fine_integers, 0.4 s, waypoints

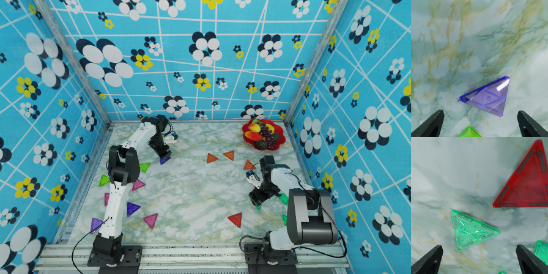R 220 -311 37, -2 0 -100, 53 -85 -1, 85. L 473 188 35, -2 1 -100, -74 -67 1, 85. Camera -116 -49 898, 64 -1 -77, -1 -100 0
21998,-31144,3745,-30145,-8605,245,8532,47337,18796,3461,-28720,12666,299,8493

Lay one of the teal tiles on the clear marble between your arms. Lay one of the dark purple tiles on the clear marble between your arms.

21697,-30870,1428,-30106,-8750,239,7752,47127,18610,1527,-28664,12793,314,7716
